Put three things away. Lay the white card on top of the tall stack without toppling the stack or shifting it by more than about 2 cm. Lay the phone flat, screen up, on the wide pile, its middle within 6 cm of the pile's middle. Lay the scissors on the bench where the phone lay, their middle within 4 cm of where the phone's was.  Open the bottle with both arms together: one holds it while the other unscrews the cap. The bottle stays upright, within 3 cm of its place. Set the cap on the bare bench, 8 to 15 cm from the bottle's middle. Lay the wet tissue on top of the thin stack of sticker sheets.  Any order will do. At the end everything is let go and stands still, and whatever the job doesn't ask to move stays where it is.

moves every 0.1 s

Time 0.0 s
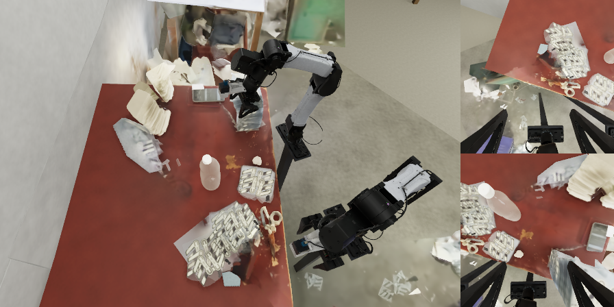C558 R505696423456588485466499594095 L554699294459590485467500595094

R495499491499503501500 L495504508499502502500
R491498481498506502500 L490509515498505505500
R481498464497513504500 L479517531497509511500
R473497454496519506500 L470518542496511517500
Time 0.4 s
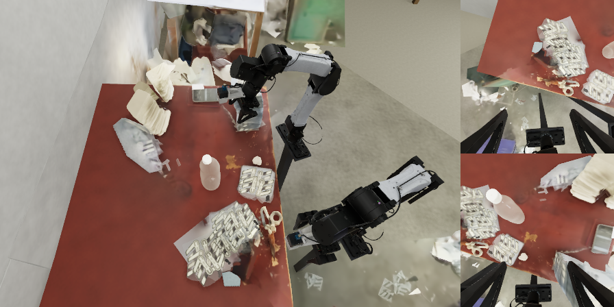C558 R503697414455588485468500595095 L551705301457589489475500597094

R464497446495527510500 L460519551495513524500
R458495445495533513500 L452518552496513528500
R455498446496537516488 L446518552497513531500
R453500448497540518488 L442514552499512533500
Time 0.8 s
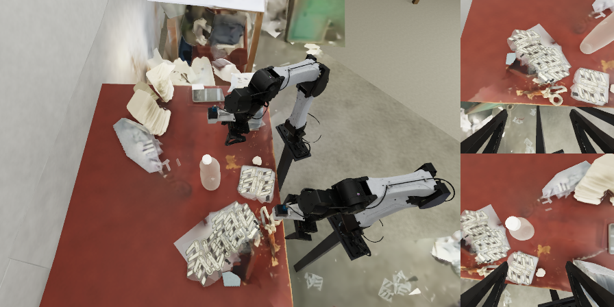C558 R494700392447585495489499599087 L542720321441580498497500600094

R456506456499540518479 L439511553500511535500
R459509462501538518485 L438507555502511537500
R468508477502533516486 L439502555504510538500
R476505489503527514494 L440500554506510538500
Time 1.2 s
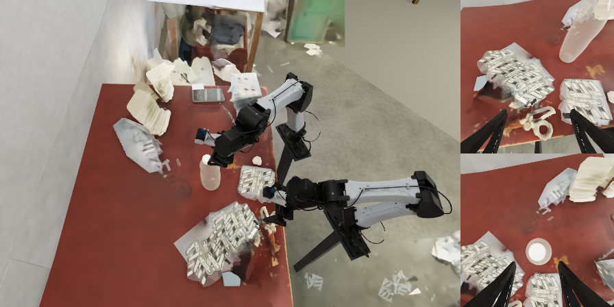C558 R482707376438577513519499598065 L529734340425565510514502599094

R488498502503519510500 L442497553508509537500
R495492509503512507500 L445492552509509537500
R499491510503507505500 L448487551511510537500
R500493508503504503500 L450484551512510538500
